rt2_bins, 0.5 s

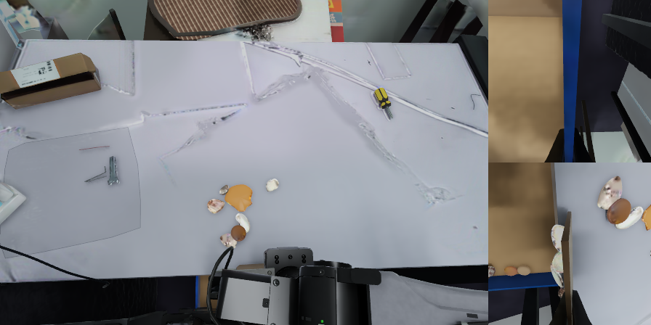R 94 -60 57, 29 -1 -96, 96 -4 29, 3. L 27 94 -74, 20 0 -98, 4 100 1, 7. Camera 67 23 560, 42 -6 -91, -7 -100 4

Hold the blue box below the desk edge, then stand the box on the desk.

0 128 128 128 128 129 128 255 128 128 128 128 128 128 255
